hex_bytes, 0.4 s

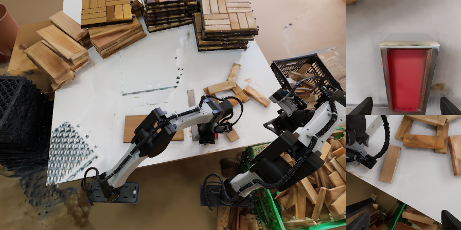R 366 662 334, -37 83 42, 77 2 64, 84. L 127 854 347, -1 100 -1, 6 -1 -100, 80. Camera 871, -2 88 47, 100 2 0

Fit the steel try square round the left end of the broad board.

8008008008008008001C57FC7FE8028017FF7FDCEF
